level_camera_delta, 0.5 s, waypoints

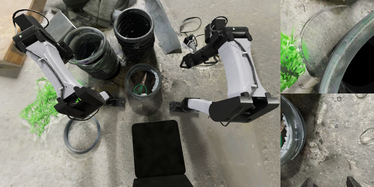R 238 527 283, -28 95 12, 88 21 42, 47. L -414 463 298, -34 89 30, 70 3 72, 25. Camera 717, -4 98 21, 100 4 0

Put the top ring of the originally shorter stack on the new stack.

R500500500500500500501 L499486506505500501475
